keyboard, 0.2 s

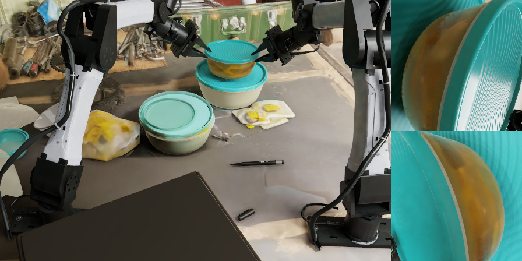R 173 479 1011, -65 61 45, 50 79 -35, 15. L 27 477 1035, 77 60 24, 57 -80 18, 15. Camera 643, 0 59 81, 100 0 0

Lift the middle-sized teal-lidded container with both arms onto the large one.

R> f1 z19 L> a1 f2 s1 z18
